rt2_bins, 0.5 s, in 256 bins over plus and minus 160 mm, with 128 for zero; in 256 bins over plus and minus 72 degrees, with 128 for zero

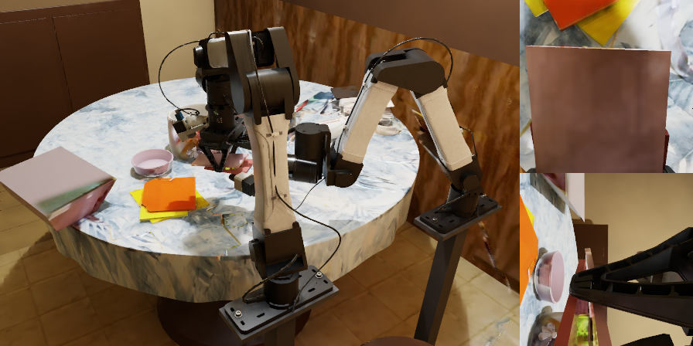R 307 170 137, 77 64 -1, 0 1 100, 92. L 320 186 131, -3 0 -100, 63 -77 -2, 64. Camera -490 607 638, 73 -46 -51, -54 -84 0

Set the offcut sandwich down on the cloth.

0 102 106 140 128 128 128 0 128 128 128 128 128 128 94
